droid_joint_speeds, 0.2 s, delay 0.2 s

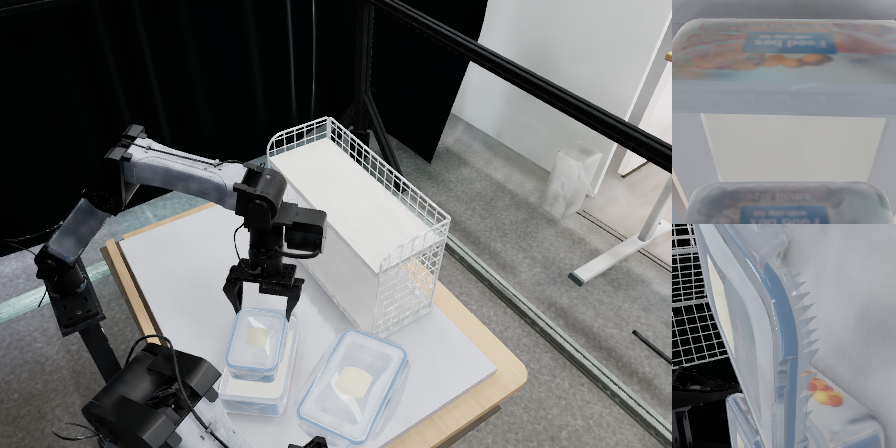R joints -64 110 68 -85 -60 -38, 238 -377 129, 64 66 -40, -31 -25 -92, 1. L joints -42 131 119 -80 18 -93, 288 -104 103, -24 -21 -95, 77 -64 -5, 87. Camera 64 -687 901, 40 61 -69, 84 -54 0

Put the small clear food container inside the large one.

[0.00, 0.00, 0.00, 0.00, 0.00, 0.00, 1.00, -0.01, -0.01, -0.13, 0.11, 0.01, -0.02, 0.19]
